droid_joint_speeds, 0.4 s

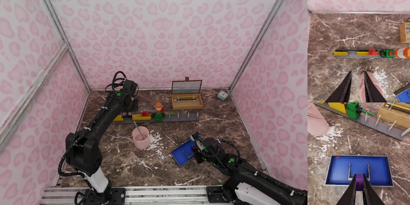R joints 38 48 19 -18 6 4, 208 -163 80, 59 35 -73, 51 -86 0, 14. L joints -20 98 91 -55 -11 -19, 404 188 207, 50 1 -87, 2 -100 0, 29. Camera -117 58 883, 63 0 -77, -1 -100 -1

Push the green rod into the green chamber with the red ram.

[-0.02, -0.01, 0.00, 0.01, -0.02, -0.01, 0.50, 0.00, 0.00, 0.00, 0.00, 0.00, 0.00, 0.70]
